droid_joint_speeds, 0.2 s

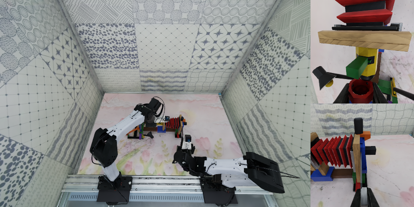R joints 69 75 23 13 67 38, 232 -113 135, 97 -2 -26, -2 -100 -1, 8. L joints -35 100 85 -53 -7 57, 347 83 154, 34 -15 -93, -94 0 -35, 33. Camera -95 65 906, 62 1 -78, 1 -100 0

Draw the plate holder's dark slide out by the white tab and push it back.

[0.00, 0.00, 0.00, 0.00, 0.00, 0.00, 1.00, -0.02, 0.03, 0.02, -0.01, -0.02, -0.05, 1.00]
